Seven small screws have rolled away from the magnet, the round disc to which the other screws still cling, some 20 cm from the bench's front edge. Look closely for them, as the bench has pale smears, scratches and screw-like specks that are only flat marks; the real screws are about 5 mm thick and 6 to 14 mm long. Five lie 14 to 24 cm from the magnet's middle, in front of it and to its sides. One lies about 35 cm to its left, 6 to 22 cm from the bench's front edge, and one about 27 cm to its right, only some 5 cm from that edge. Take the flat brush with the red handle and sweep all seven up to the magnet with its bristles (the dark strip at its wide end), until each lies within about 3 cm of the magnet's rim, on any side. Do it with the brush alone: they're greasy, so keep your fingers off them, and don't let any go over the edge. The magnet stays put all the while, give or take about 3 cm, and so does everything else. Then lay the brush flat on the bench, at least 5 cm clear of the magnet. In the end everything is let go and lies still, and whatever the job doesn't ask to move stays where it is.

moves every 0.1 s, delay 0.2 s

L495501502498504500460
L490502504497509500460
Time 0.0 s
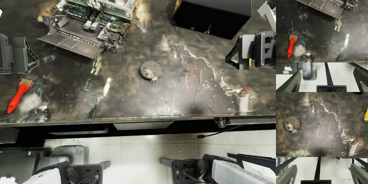C565 R568570307500590544600499503092 L429570302496589545600500508092

L475510507494512501480
L464514510493515502500
L449528512490517503500
L440540515489518504500
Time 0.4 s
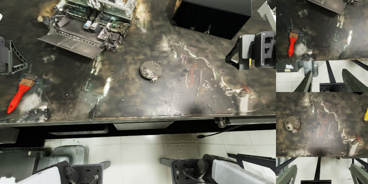C565 R568570307500590544600499503092 L423574302499592538600500505053

L435559511485517503500
L435571507482517503500
L433572506482516504500
L431570507483515506500
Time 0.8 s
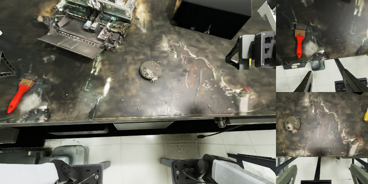C565 R568570307500590544600499503092 L402590306502597523600499494053

L438566508486513506500
L444560509489510506500
L464554503492507503500
L478551498494505501500
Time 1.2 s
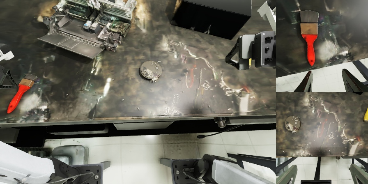C565 R568570307500590544600499503092 L383617309503600503599497483053

L490535495496503500500
L497526494496502499500
L498515496
L498508497
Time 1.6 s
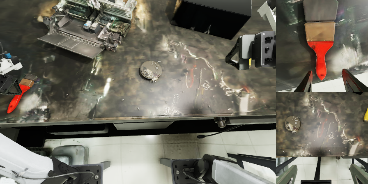C565 R568570307500590544600499503092 L376633309502600497598497479053

L499500500500501500500
L499495504502501501500
L499495504
L499495503
L498495503
L499495503
L499495503
L498495503
L498495503
L498495503
L499495503
L499495503
L499496503
L499496503
L498495503
L494499506502502502500
L490503509502503502500
L489509512502503502500
L491515515502504501500
